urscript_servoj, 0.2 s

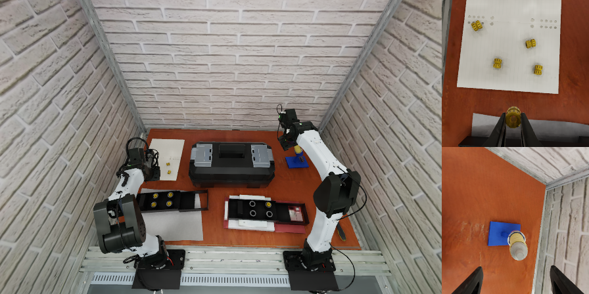R joints 12 111 109 -60 30 -14, 473 -290 222, 49 -40 -77, 17 -83 54, 67. L joints 17 86 55 -30 6 12, 349 391 103, 49 3 -87, 6 -100 0, 15. Camera -118 60 895, 63 0 -78, 1 -100 1
servoj([0.2109, 1.9364, 1.9004, -1.0511, 0.5203, -0.2413]) # right
rq_move(72) # right
servoj([0.2962, 1.4964, 0.9597, -0.5245, 0.1118, 0.2055]) # left
rq_move(213) # left

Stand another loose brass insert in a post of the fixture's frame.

rq_move(74) # right
servoj([0.2319, 1.3409, 0.8581, -0.5939, 0.1279, 0.2277]) # left
rq_move(231) # left
